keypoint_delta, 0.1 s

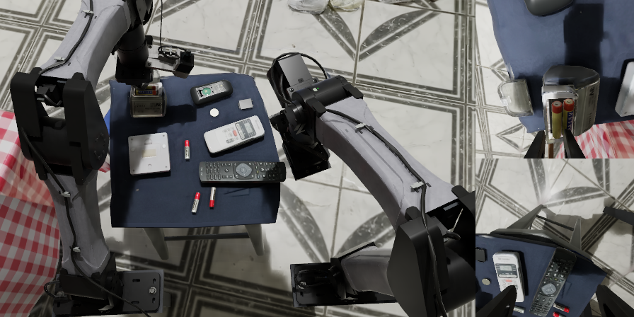R 103 721 293, 1 99 15, 36 13 -92, 81. L -215 738 456, -8 100 -2, 3 -1 -100, 20. Camera 814, -1 93 36, 100 1 0

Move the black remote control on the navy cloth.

R490528499513505489473497486 L500500500500500505500500496
